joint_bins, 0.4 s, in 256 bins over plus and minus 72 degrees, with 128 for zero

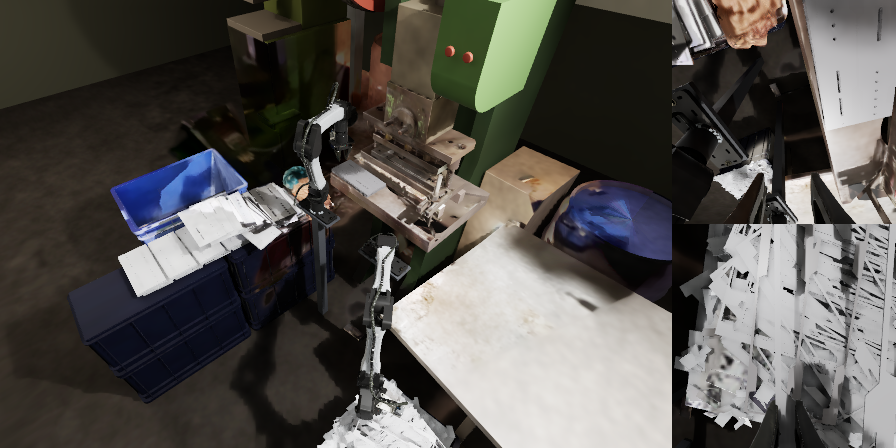R joints -145 183 122 -25 -20 -71, -354 -517 -300, 14 -32 -94, -95 -30 -4, 13. L joints 13 76 75 -90 4 -56, 192 232 199, -1 -8 -100, 93 -36 2, 34. Camera -800 -731 1170, 49 50 -71, 71 -70 0

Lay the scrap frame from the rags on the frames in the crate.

128 154 161 121 129 134 0 128 128 128 128 128 128 94
